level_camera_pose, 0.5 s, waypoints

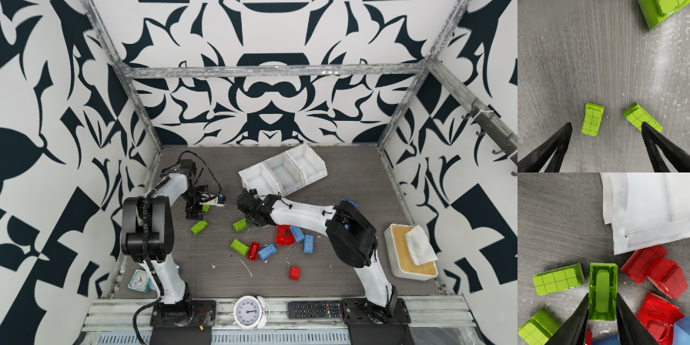R -6 838 403, -8 93 36, 97 -1 25, 31. L -226 829 457, 15 98 11, -2 11 -99, 92. Camera 884, 0 79 61, 100 1 0
R499710351492593536597499525031 L443707364515598511498511401092

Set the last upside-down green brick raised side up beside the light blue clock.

R494693348458588520590538522020 L451697362537585538532527409092
